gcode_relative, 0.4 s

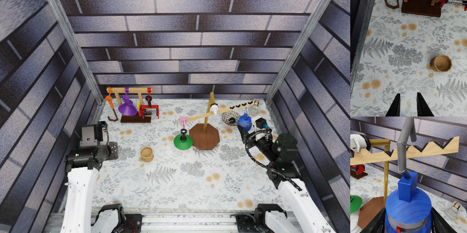R 328 -242 283, 92 39 -9, 40 -89 19, 59. L 240 332 226, 56 7 -83, 12 -99 0, 23. Camera -120 59 893, 63 0 -78, 0 -100 0

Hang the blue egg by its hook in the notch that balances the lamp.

T1 G91 G1 X0.7 Y-1.5 Z-0.6 A0.0 B0.3 C-0.5 S18.3
T2 G91 G1 X0.2 Y-0.1 Z0.4 A0.0 B0.0 C0.0 S22.3
